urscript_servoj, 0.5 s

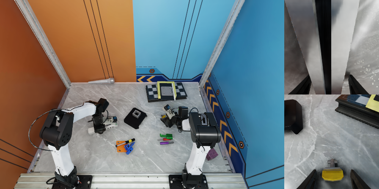R joints -1 110 40 24 -33 -29, 402 -225 13, 60 53 -60, 66 -75 1, 55. L joints -18 111 70 -52 -5 54, 314 217 16, -3 10 -99, -96 -30 0, 62. Camera -126 -66 896, 64 0 -77, 0 -100 0
servoj([-0.0222, 1.9125, 0.6949, 0.4193, -0.5728, -0.5107]) # right
rq_move(102) # right
servoj([-0.3176, 1.9426, 1.2287, -0.9152, -0.0851, 0.9476]) # left
rq_move(83) # left

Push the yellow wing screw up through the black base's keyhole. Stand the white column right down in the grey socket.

servoj([-0.0222, 1.9125, 0.6949, 0.4189, -0.5776, -0.5155]) # right
rq_move(205) # right
servoj([-0.3178, 1.9419, 1.2272, -0.9136, -0.0856, 0.9472]) # left
rq_move(196) # left
